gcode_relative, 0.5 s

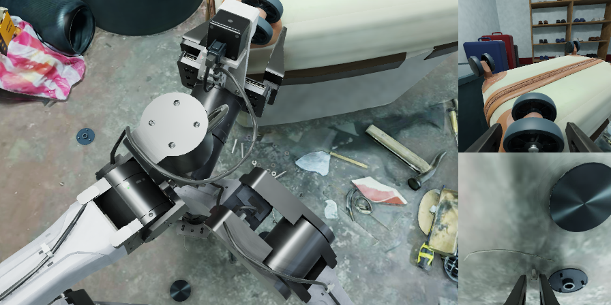R 221 57 19, -2 -5 -100, 100 -9 -2, 16. L 356 -23 521, 94 -34 7, -34 -94 -4, 67. Camera 57 -16 913, 34 2 -94, 6 -100 0

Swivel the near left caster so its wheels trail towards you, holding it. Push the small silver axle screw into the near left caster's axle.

T1 G91 G1 X0.1 Y0.0 Z-0.5 A-0.2 B0.0 C0.1 S15.0
T2 G91 G1 X0.2 Y-0.1 Z-0.6 A0.0 B0.0 C0.0 S66.3
